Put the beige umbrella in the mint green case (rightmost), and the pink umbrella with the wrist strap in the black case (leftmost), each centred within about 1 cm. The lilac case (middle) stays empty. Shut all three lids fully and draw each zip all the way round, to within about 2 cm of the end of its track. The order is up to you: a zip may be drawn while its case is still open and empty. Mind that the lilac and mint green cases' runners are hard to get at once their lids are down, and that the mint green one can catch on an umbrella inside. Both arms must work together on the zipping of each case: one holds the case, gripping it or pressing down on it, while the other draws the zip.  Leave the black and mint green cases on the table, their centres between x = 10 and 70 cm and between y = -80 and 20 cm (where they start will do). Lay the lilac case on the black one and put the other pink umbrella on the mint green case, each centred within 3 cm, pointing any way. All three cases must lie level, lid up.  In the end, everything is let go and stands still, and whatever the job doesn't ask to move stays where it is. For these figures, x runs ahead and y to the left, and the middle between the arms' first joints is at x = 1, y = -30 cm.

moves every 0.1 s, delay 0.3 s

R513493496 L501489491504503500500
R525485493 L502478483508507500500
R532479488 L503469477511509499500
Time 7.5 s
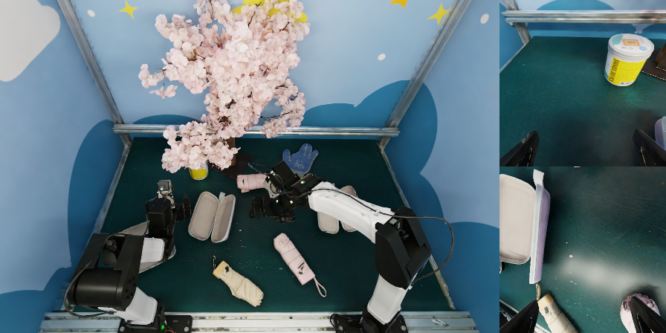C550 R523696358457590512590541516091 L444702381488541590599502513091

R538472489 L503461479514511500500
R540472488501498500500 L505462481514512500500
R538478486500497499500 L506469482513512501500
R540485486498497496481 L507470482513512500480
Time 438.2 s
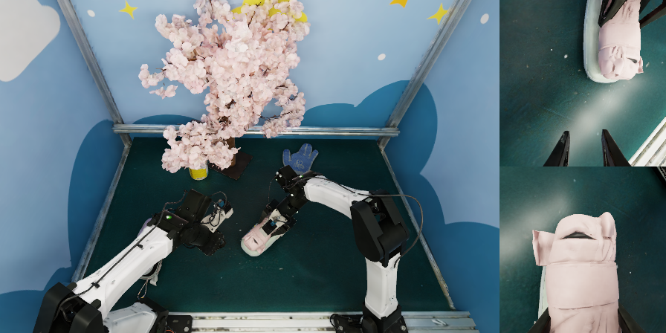C550 R525709352443578474431471566051 L491695337542588522574480436030

R500500499500500500523
R500500499500500500515
R500498501
R500498501
R499498501
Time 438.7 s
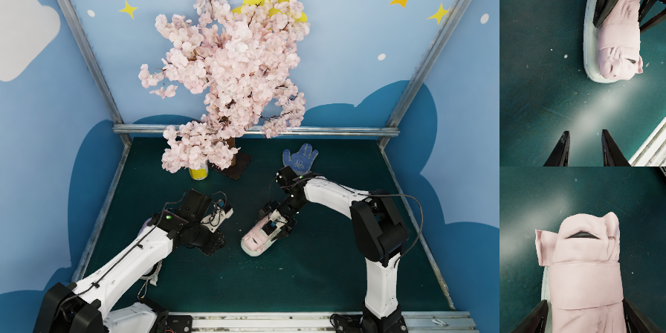C550 R525709351443578474431472566072 L491695337542588522574480436030

R499498501
R500498501
R500498501
R500498501
R499498501
R499498501
R500498501
R500498501
R499498500
R500498501
R500498501
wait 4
R506489502500500500510 L491492493498496506500
R511479505500500500510 L483484486497492512500
R516468507500500500506 L476476480495489517500
R518460506 L471473475494487520500
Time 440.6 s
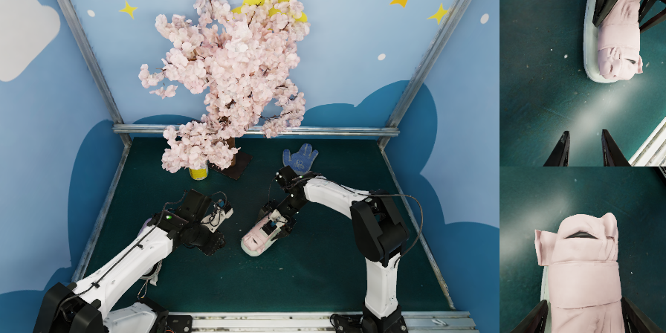C550 R525709352443578474431471566075 L490695337542588522574480436030

R520460501500504498500 L465476472492485522500
R522463496500508496500 L461479470490484524500
R527471492500514493500 L459480468490484525500
R530478492501520490500 L459479468490484526500
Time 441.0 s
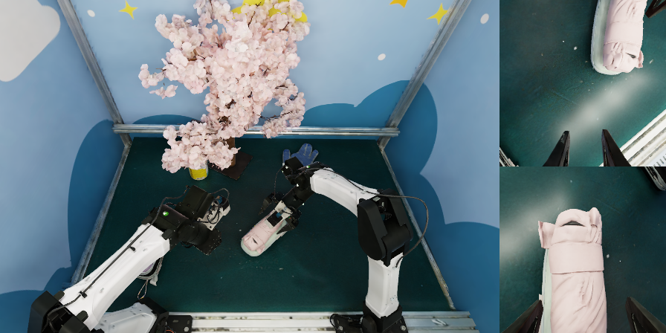C550 R529701356443578476432471567082 L487687334530593523581488443030

R532486492500524488500 L466489475491488521500
R532491494500526487500 L474497482493491515500
R522498499500520490500 L480503487495495510500
R520500501500520491500 L487502492497497507500
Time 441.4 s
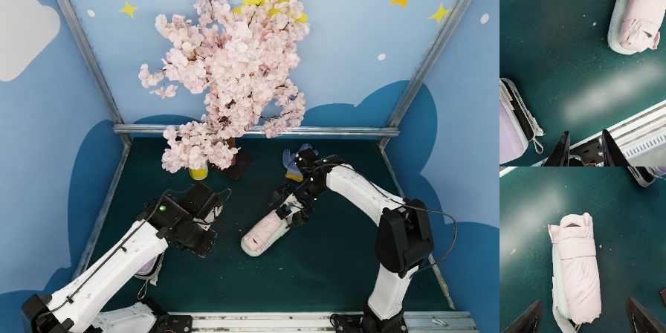C550 R538688354444581487441471575082 L479677327508598519589502455030

R519501502501519491500 L490501494498498506500
R520500501501519492500 L492501495499499505500
R515499502502514494500 L494501497499499504500
R513499503502512495500 L496500498
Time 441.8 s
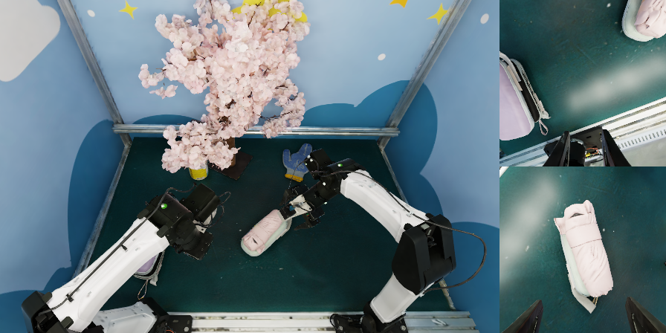C550 R543686353448586495452476584082 L476678325502599516591505458030

R511502503502511495500 L498500499
R512502502502511495500
R512500502502511495500
R512499503503511495500
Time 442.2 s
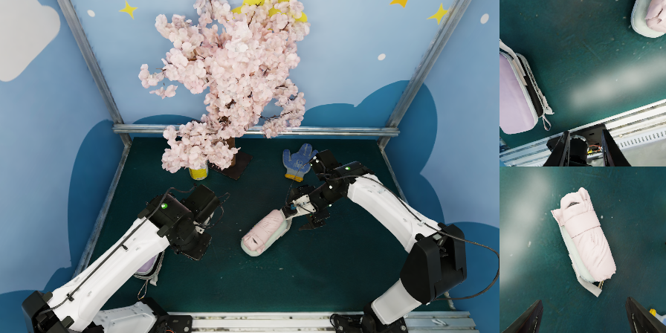C550 R547684352453588502461477589082 L474678324498599515591508460030

R512499502502511495500
R510502502502509496500
R507503502501507497500
R505505501501505497500
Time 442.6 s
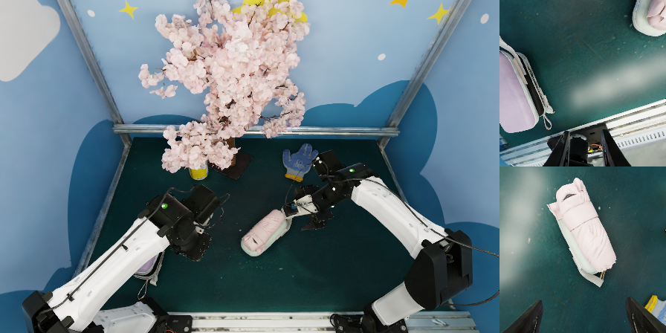C550 R550683352456590507468477592082 L474678324498599515591508460030

R504505502501503498500
R503504501501503498500
R503504501
R502503501
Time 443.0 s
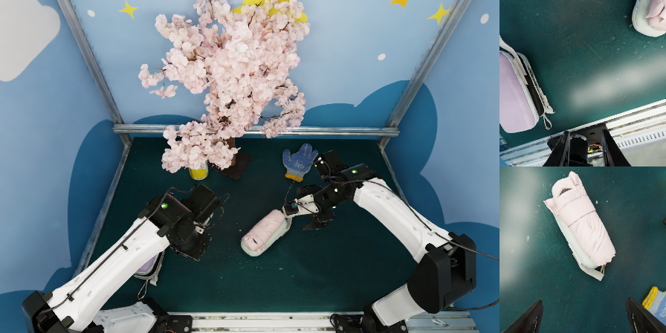C550 R551682352458590509472478593082 L474678324498599515591508460030

R501500502
R499499502
R499499502
hold
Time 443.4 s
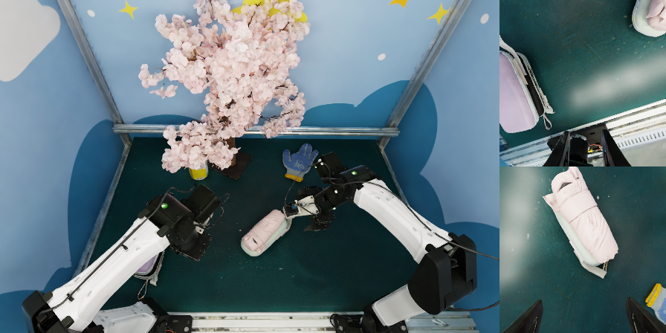C550 R552684352460591510474478594082 L474678324498599515591508460030

hold
hold
hold
hold
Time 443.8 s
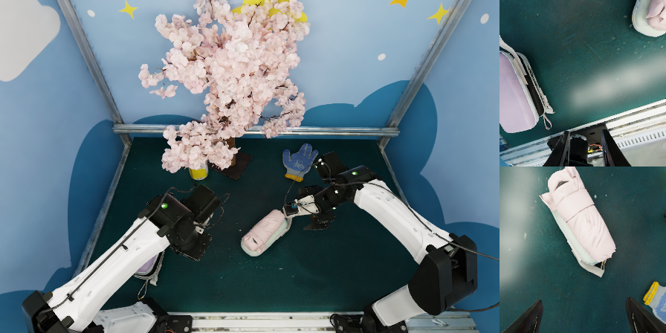C550 R552683353460591511474477594082 L474678324498599515591508460030

hold
hold
hold
hold
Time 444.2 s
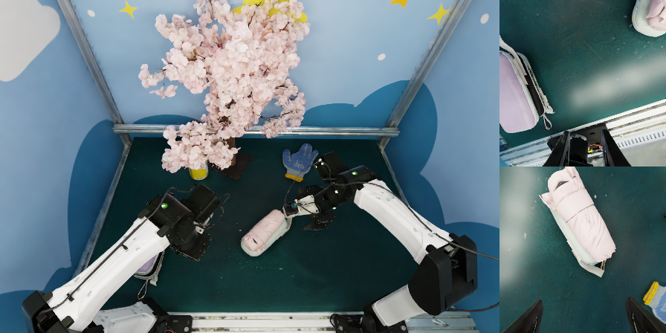C550 R552683353460591511474477594082 L474678324498599515591508460030

hold
hold
hold
hold
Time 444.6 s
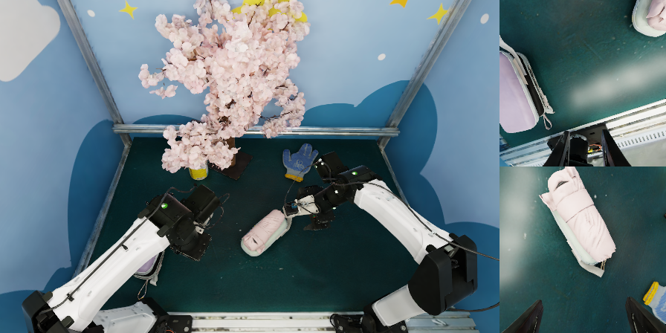C550 R552683353460591511474477594082 L474678324498599515591508460030

hold
hold
hold
hold
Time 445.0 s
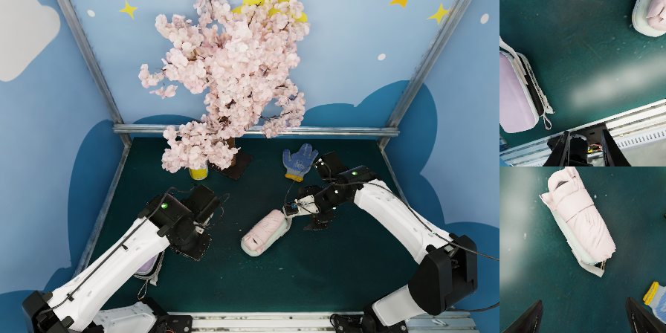C550 R552683353460591511474477594082 L474678324498599515591508460030

done
